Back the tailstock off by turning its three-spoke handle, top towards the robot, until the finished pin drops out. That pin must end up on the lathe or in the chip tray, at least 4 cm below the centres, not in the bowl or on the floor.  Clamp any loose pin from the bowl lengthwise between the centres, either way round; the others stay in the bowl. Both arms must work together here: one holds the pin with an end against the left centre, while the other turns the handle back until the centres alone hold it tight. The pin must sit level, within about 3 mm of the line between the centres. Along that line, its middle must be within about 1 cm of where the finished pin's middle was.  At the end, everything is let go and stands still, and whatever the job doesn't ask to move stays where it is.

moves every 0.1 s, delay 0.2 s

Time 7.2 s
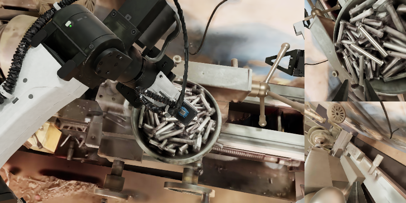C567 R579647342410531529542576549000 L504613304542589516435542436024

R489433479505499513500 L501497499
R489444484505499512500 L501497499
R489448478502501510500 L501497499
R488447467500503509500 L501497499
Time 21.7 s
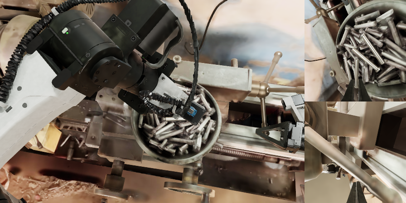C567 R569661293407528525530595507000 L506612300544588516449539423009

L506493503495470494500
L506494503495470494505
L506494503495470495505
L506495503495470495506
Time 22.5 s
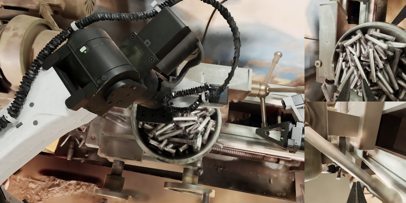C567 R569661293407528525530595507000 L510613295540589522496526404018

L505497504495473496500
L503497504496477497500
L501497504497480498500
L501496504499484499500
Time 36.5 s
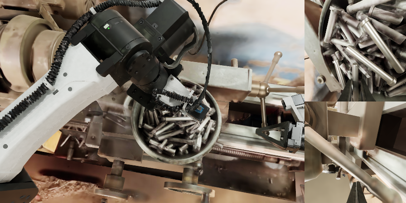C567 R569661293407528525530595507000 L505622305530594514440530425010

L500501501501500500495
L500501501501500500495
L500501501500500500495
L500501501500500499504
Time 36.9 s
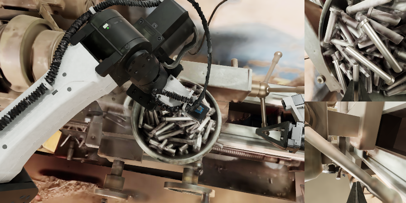C567 R569661293407528525530595507000 L505622305530594514440530426008

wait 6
L500495500501500499500
L499488499502500498500
L498477498504500495500
L497467497506500493500
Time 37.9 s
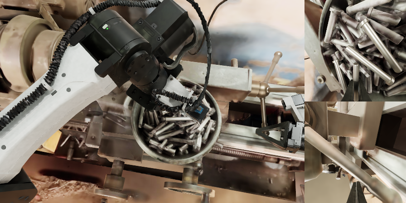C567 R569661293407528525530595507000 L505622305531594514440530426008

L495454496509500490500
L495445495511500488500
L496452496510500489500
L497455497509500490500
L498461498508500491500
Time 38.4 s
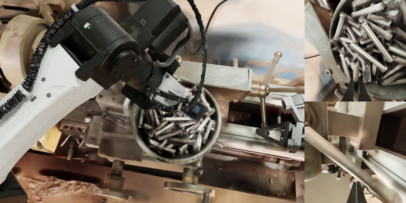C567 R569661293407528525530595507000 L504613304537591520443539428008

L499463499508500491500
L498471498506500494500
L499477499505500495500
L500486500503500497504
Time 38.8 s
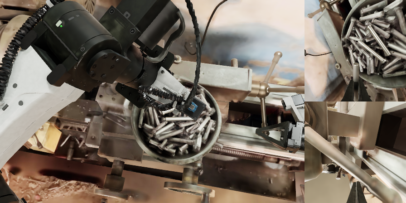C567 R569661293407528525530595507000 L504607303541588524445545430004

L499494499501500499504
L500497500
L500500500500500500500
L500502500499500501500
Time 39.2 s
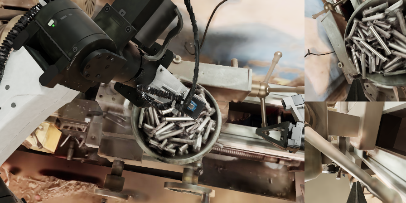C567 R569661293407528525530595507000 L504606304542587524445546430000

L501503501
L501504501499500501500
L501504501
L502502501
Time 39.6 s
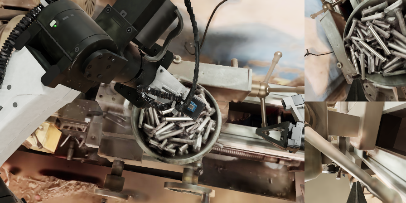C567 R569661293407528525530595507000 L503607303541588524445545430000

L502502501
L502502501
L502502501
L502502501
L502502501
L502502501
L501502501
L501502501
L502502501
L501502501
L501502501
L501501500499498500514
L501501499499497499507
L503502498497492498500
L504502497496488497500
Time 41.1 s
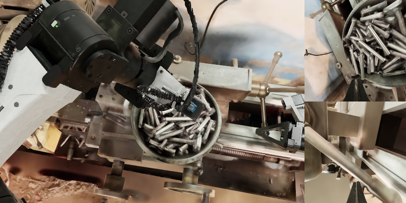C567 R569661293407528525530595507000 L503607303541588524445545430009

L506501497494482495505
L508500496493478494505
L510500494493475493506
L510500494493473492500
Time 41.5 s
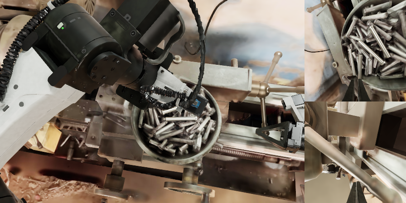C567 R569661293407528525530595507000 L504609303539589523455541421008

L510500495492472492506
L509497496493471492500
L509494496493471491505
L509496496493471491500
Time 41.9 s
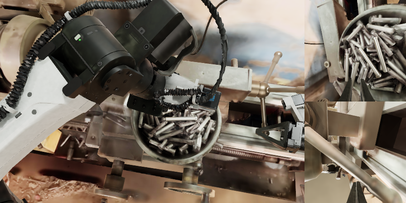C567 R569661293407528525530595507000 L507612300537590524476534409015

L510497496493471491505
L510498497493472492500
L508499498495478494500
L508500499496480494500
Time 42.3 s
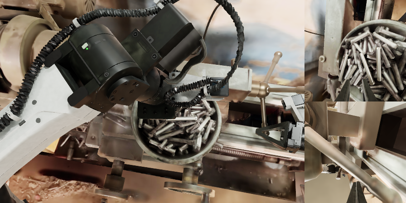C567 R569661293407528525530595507000 L509612297536589526502528404021

L508501500495480495500
L509502500496481495500
L509502499496482495500
L508500500498486496500
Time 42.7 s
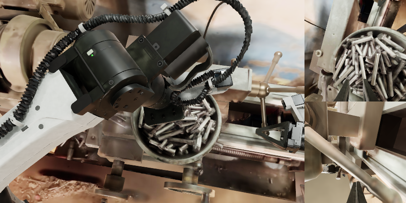C567 R569661293407528525530595507000 L510612296535590528519522404021

L507499501499489497500
L506499502500492498500
L506499502500495498500
L505497502501496498500
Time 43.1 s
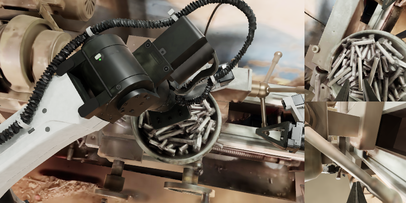C567 R569661293407528525530595507000 L511613296534590528529519406021

L505496501501497498500
L505496501502498498500
L505496501502498498500
L505496501502498498500
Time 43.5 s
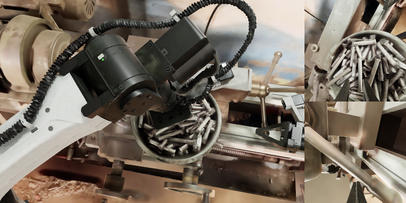C567 R569661293407528525530595507000 L511613296533590528531518406021

L505496501
L505496501502498498500
L505496501502498499500
L505496501
L504496502
L504497502
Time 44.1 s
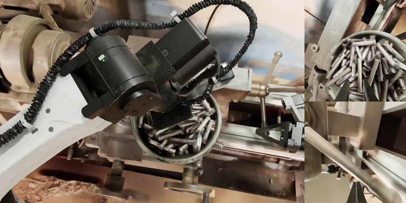C567 R569661293407528525530595507000 L511613295533590529531518407021

L504497502
L504497502
L504497502
L504497502
L504497502
L503498501
L502499500
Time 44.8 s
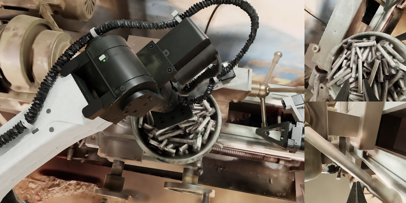C567 R569661293407528525530595507000 L512613296534589530532519407021

hold
hold
hold
L501504500499500501500
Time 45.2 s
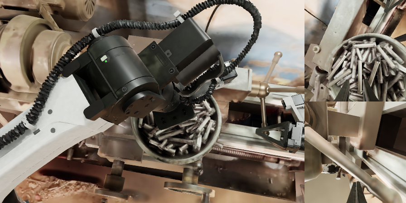C567 R569661293407528525530595507000 L512613296533589530532519407021

L501509500498500502500
L501515500497500503500
L500517499497500504500
L500517498497500504500
L499518498497500504500
L499519498496500505500
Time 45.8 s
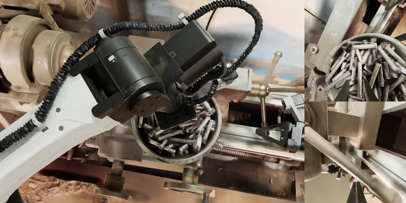C567 R569661293407528525530595507000 L513615296532590529532519407021

L498519499496500505500
L498517499497500504500
L497516498497500504500
L497516498497500504500
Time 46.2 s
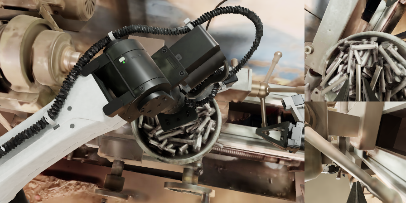C567 R569661293407528525530595507000 L513619296529592527532518407021

L497513498498500503500
L498512499498500503500
L498510499498500503500
L498508499
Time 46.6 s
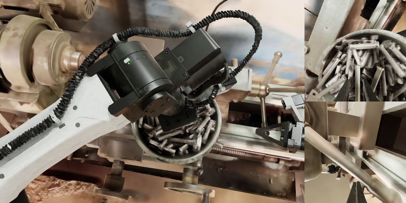C567 R569661293407528525530595507000 L513620296527593526531517407021

L498507499
L497505498
L497505498
L497505498
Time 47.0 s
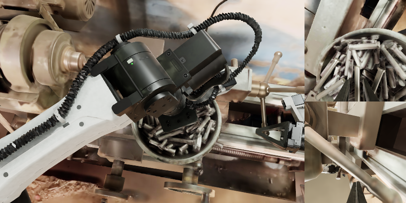C567 R569661293407528525530595507000 L513621296527593526531517407021

L497505498
L497505498
L497505498
L497505498
L498505498
L498503499
L498502499
L498502499
L498503499
L498502499
L498502499
L498502499
L498502499
L498502499
L498502499
L498503499
L498504499
L498504499
L498504498
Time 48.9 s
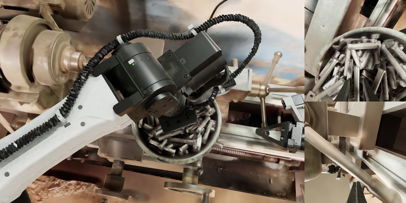C567 R569661293407528525530595507000 L513622296526593526531517407021

L498504498
L497504498
L497504498
L497504498
L497504498
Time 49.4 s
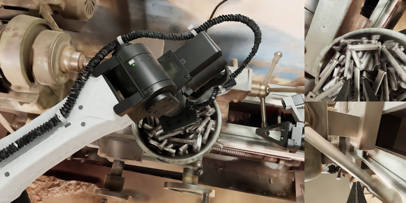C567 R569661293407528525530595507000 L513622296527593526531517407021

L497504498
L497504498
L497504498
L497504498
L497503498
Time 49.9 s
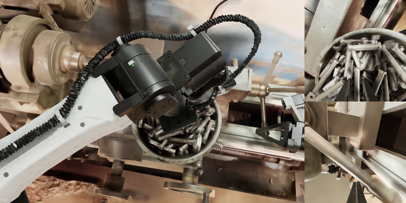C567 R569661293407528525530595507000 L513622296527593526532517407021

L498503498
L498503499
L498503499
L498503499
L498503499
L498503499
L498503499
L498503499
L499503499
L499503499
L498503499498500502492
L498503499498500502492
L498503498498500502488
L499503497497501502490
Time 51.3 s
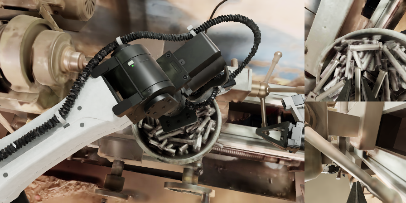C567 R569661293407528525530595507000 L513622297527592527532518407014

L499503497497501501493
L499503497497501501494
L499503497497501501495
L499503497497501501495
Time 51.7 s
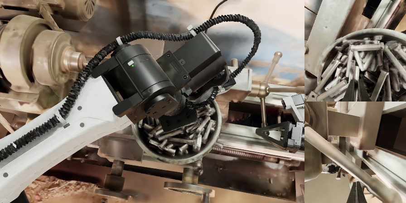C567 R569661293407528525530595507000 L513622297526592528532519407007

L499503496497501501494
L499503496497501501494
L499503496497501501494
L499503496497501501494
L499503496497501501494
L500503496497501501494
L500503496497501501494
L500503496
L500503496
L500503496
L500503496
L500503496
L500503496
L500503496
L499503496
L499503497
L499503497
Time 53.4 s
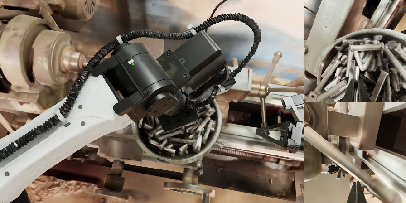C567 R569661293407528525530595507000 L513622297527593527532518407007

L499503497
L499499499500500500494
L500495500501500499494
L500492500501500498494
L500489500502500497494
L501486500502500496494
L501483500503500496494
L501483500503500496494
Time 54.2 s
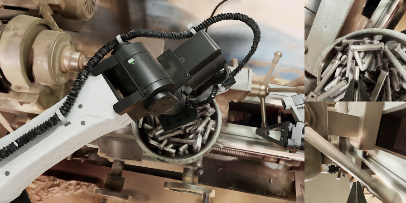C567 R569661293407528525530595507000 L513622297527593526532517407007

L501482501504500495494
L502481502504500494494
L502485502504500495494
L502488502503500496494
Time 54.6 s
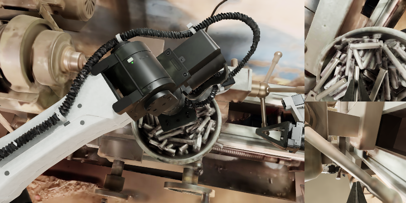C567 R569661293407528525530595507000 L513622296526593525532517407007

L502489502503500496494
L502491502503500497494
L502490502503500497494
L502490502503500497494
L502490502503500497494
L502490502503500497494
L502490502503500497494
L502491502503500497494
L502491502503500497494
L502491502503500497494
L502491502503500497494
L502491502503500497494
L502491502503500497494
L502491502503500497494
L502491502503500497494
L502492502503500497494
L501492501502500497494
L501493501502500498494
L501493501502500498494
L501493501502500498494
L501493501502500498494
L501493501502500498494
L501493501502500498494
L501493501502500498494
L501493501
L501494501
L501495502
L501498502
L501500503
L501500503
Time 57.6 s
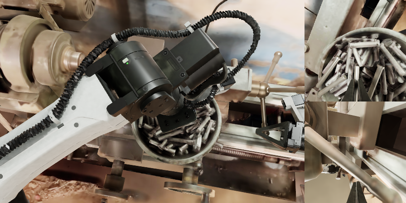C567 R569661293407528525530595507000 L513620296528592526532517407007

L501500503
L501500503
L501500504
L501500504
L501500503
L501500503
L501500504
L501496502501500499494
L500492500501500498494
L500486500502500496494
L499483500503500496494
L499481501504500496494
L500483502504499496494
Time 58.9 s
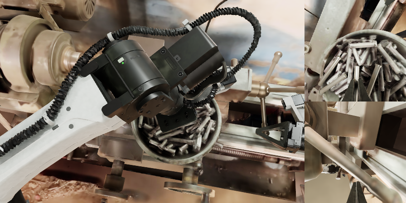C567 R569661293407528525530595507000 L513617295531591527532517407007

L500490503503501498494
L501497503
L503503504502504502494
L504508504501505503494
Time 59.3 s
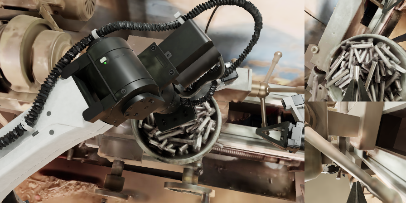C567 R569661293407528525530595507000 L513612295535589529532518407007

L504511504501505504494
L504514504500505504494
L505516505500504505494
L505519505499503505494
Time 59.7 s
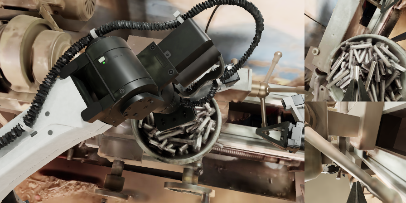C567 R569661293407528525530595507000 L513612295535589529527520406007

L505522505498502506494
L505524505498502506494
L505524505497501506494
L505524506497501506494
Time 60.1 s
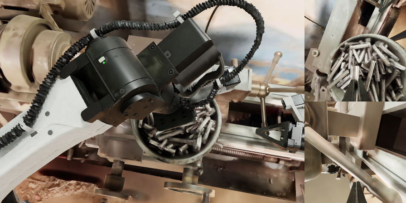C567 R569661293407528525530595507000 L513612295536589529524521405007

L504524506497500506494
L504524506497500506494
L504523506498500505494
L504523506498500505494
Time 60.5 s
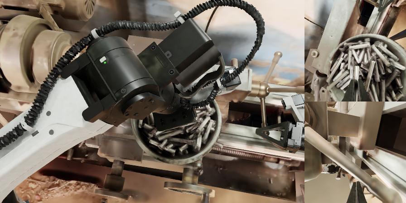C567 R569661293407528525530595507000 L513612294536589528523521405007

L504523506498500505494
L504523506498499505494
L504523506498499505494
L504520506498499505494
L505518506498499504494
L504517506498499504494
L504515506499499503494
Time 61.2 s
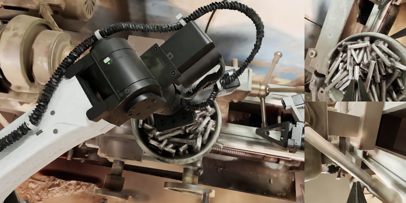C567 R569661293407528525530595507000 L513614294534590527523520405007

L504513506499499503494
L503513506499499503494
L503513505499499503494
L504513505499499503494
L504513506499499503494
L503513506499499503494
L503513506499499503494
L503513506499499503494
L503513506499499503494
L503513506499499503494
L503511505
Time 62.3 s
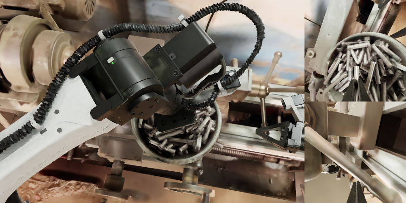C567 R569661293407528525530595507000 L513615295533590527523520405006

L502507504
L501502503
L500499503
L500499503
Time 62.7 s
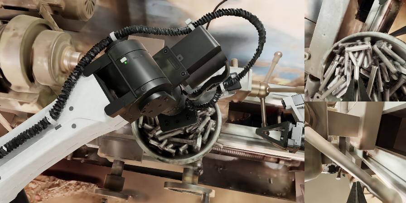C567 R569661293407528525530595507000 L514618295531592525522519404006

L500499503
L500499503
L500499503
L500499503
L500499503
L500499502
L500499502
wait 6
L501501501500500500505
L500504500499500501500
L500506500
L500508500499500502500
L500510500498500503500
L500512500498500503500
L500512500498500503500
L499510499498500503500
L498510499498500503500
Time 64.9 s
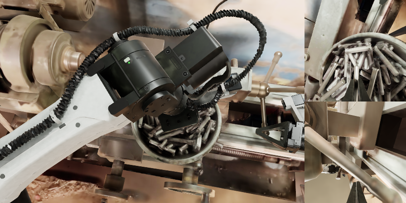C567 R569661293407528525530595507000 L515619296531592525522519404007

L498510499498500503500
L498509499498500503500
L498510498498500503500
L498509498498500503500
L498510499498500503500
L498509499498500503500
L498509499498500503500
L498509499498500503500
L498509499498500503500
L499509498498500503500
L498509498498500503500
L498509499498500503500
L498509499498500503500
L498509499498500503500
L497510499498500503509
L496512499498500504500
L496513499497500504500
L496514499497500504500
L496514498497500504500
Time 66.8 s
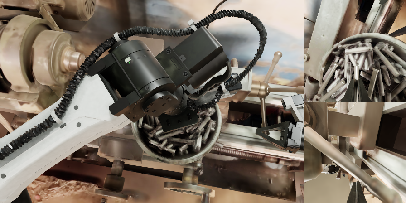C567 R569661293407528525530595507000 L515619296531592525522519404007

L496514498497500504500
L496513498497500504500
L496512498497500504500
L496512498497500504500
L496512498497500504500
L496511498498500504500
L496511498498500504500
L496510498498500504500
L496510498498500503500
L496510498498500503500
L496510498498500504500
L496509498498500503500
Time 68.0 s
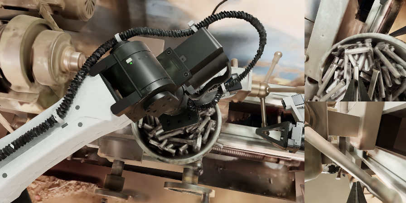C567 R569661293407528525530595507000 L515620296531592525522519404007

L496508498498500503500
L496508498498500503500
L496508498498500503500
L496508498498500503500
L496508498498500503500
L496508498498500503500
L496507498498500503500
L496507498498500503500
L496507498498500503500
L496507498498500503500
L496507498498500503500
L496507498498500503500
L496507498498500503500
L497506498498500503500
L497506499498500502500
L497506499
L497506499
L497506499
L497506499499500503500
L496507498498500503514
L496507498498500503506
L498505498
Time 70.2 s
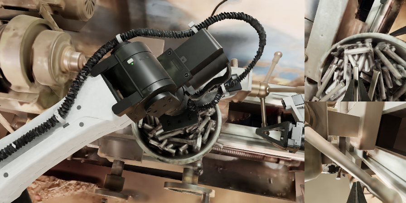C567 R569661293407528525530595507000 L515621296530592524522518404012

L498501499
hold
L499501499
hold
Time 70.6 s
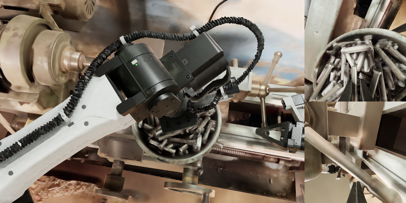C567 R569661293407528525530595507000 L514623295528593523522518404013

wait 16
L499501499499500501495
L499501499499500501495
L499500499499500500494
L501499498499501500495
L501499498499501500495
L501499498499501500495
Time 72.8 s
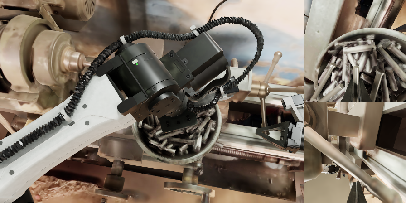C567 R569661293407528525530595507000 L514623296527593524522518404008

L501499498499501500504
L501499498
L501499498
L501499498
L501499498
L501499498
L501499498
